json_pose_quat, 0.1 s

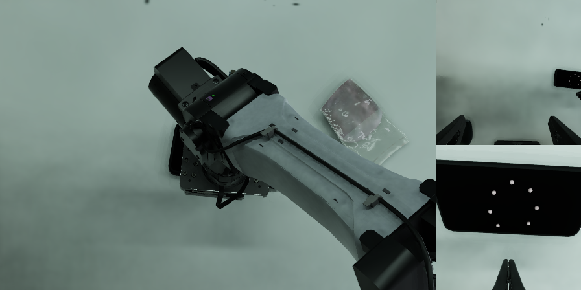R 252 -6 53, 0 2 -100, -5 -100 -2, 3. L 270 278 308, 45 0 -89, 1 -100 0, 95. Camera 49 -6 790, 33 1 -94, 4 -100 0
{"right": {"position": [0.252, -0.006, 0.053], "rotation": [0.008, -1.000, 0.024, 0.002], "gripper": 0.003}, "left": {"position": [0.270, 0.278, 0.308], "rotation": [0.001, -0.973, -0.006, -0.230], "gripper": 0.095}}

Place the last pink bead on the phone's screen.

{"right": {"position": [0.272, -0.011, 0.046], "rotation": [0.000, -1.000, 0.002, 0.007], "gripper": 0.000}}
